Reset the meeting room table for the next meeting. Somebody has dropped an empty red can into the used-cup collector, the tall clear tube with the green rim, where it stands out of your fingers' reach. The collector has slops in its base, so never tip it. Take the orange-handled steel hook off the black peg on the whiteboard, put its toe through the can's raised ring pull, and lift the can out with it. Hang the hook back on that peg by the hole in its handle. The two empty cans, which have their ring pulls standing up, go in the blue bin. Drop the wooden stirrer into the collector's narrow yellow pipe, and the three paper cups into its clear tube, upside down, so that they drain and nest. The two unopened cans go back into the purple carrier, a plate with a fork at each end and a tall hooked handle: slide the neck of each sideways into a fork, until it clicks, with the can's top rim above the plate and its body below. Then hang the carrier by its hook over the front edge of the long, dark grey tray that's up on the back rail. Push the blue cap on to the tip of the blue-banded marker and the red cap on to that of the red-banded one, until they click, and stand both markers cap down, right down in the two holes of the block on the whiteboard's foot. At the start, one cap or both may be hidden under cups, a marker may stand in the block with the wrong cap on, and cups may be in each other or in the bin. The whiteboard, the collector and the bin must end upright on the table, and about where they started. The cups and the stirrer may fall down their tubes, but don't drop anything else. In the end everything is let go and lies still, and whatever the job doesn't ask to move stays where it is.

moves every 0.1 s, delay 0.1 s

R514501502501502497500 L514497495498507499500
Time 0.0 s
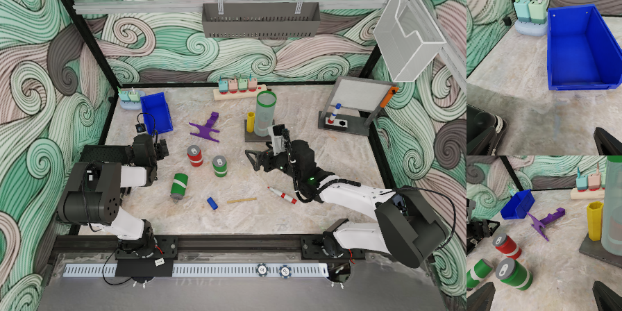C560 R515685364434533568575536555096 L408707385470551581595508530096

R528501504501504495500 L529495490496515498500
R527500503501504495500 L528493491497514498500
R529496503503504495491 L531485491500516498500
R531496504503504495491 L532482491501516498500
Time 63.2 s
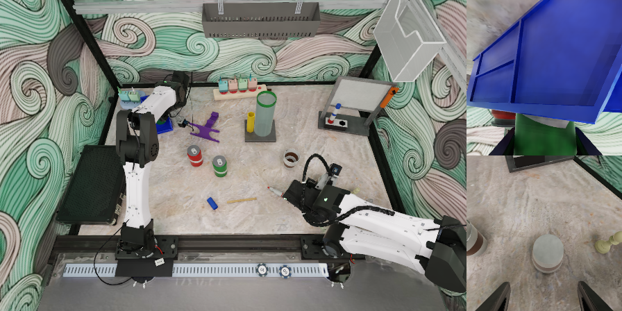C560 R569701334538564567586501450065 L412701421431566530463502407052

L494513497497499503500
L496509497497499502500
L498504498
hold
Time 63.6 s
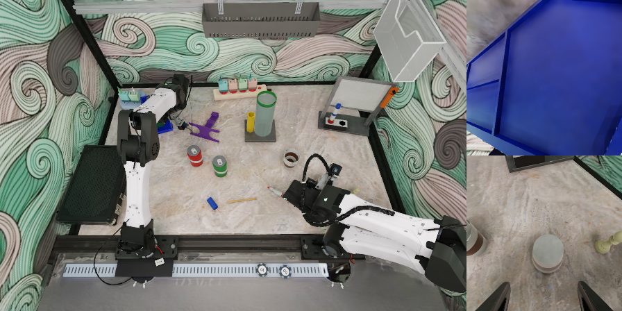C560 R569701334538564567586501450065 L410705421429565527464499407052

L500498499
hold
R499505512501496502500 L500499499500500500514
R497510524502493503500 L500499499500500500509
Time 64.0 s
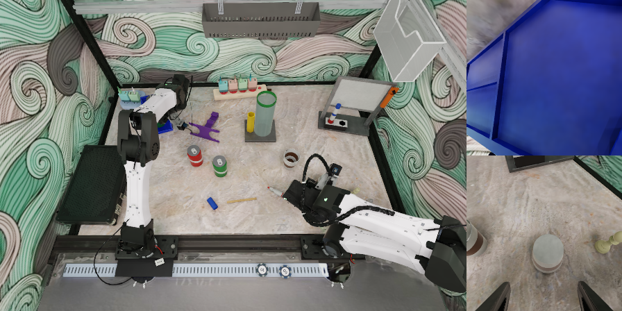C560 R570701335538564566586501449065 L410705421429565527464499407056

R502517529503493502500
R504520530503493501500
R510524523500496498500 L502490493497500500500
R515526517498499497500 L504480487494500500500
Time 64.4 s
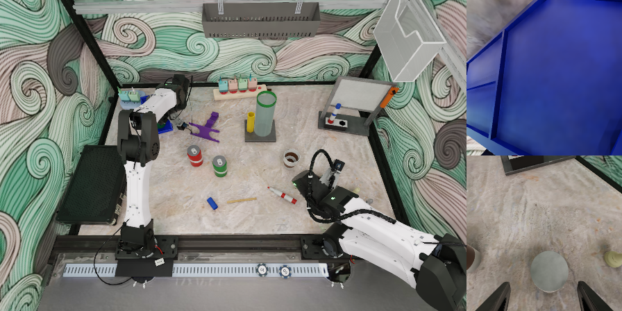C560 R575706342538564567585504447065 L410705420429565527464499407061

R508519510498498498500 L508465488497499499500
R501511507500496499500 L511451494502498497500
R494503506502495501500 L510458497505498496500
R496502503501497501500 L518464497508494491500
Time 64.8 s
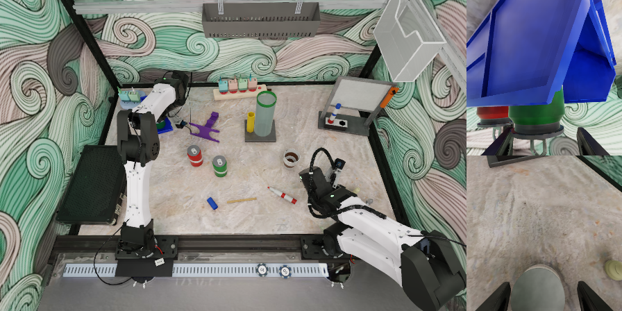C560 R578711344540565565585500447065 L410696419428565524466496406061

R497504501 L525470495510490487500
R498504500500498500495 L532477497513487482500
R499504500500499500495 L535494495512485480500
R500503499500499500494 L535514492508485478500
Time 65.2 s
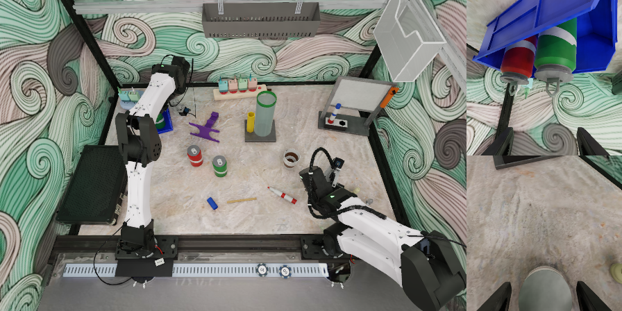C560 R577711344539565565586500449062 L415685420433569527474513404061

R500502499500500500494 L534522492507484478500
R500501500500500500494 L534518494509483477500
R500500500500500500494 L535512497512483476500
R500500500500500500494 L536509498513483476495
